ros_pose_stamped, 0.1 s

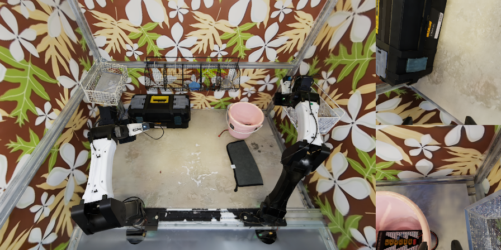R 534 -428 304, 74 -2 -68, -5 -100 -3, 17. L 337 334 277, 64 -12 -76, -76 -21 -61, 45. Camera -116 65 882, 63 0 -78, 0 -100 0
right_pose: {position: {x: 0.5340, y: -0.4278, z: 0.3041}, orientation: {x: -0.915, y: 0.027, z: -0.403, w: 0.003}}
right_gripper: {position: 0.0170}
left_pose: {position: {x: 0.3366, y: 0.3342, z: 0.2767}, orientation: {x: -0.717, y: 0.604, z: -0.302, w: 0.170}}
left_gripper: {position: 0.0449}

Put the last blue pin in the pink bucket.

right_pose: {position: {x: 0.5418, y: -0.3677, z: 0.3231}, orientation: {x: -0.908, y: 0.006, z: -0.419, w: 0.010}}
right_gripper: {position: 0.0000}
left_pose: {position: {x: 0.3366, y: 0.3343, z: 0.2767}, orientation: {x: -0.718, y: 0.604, z: -0.302, w: 0.171}}
left_gripper: {position: 0.0447}
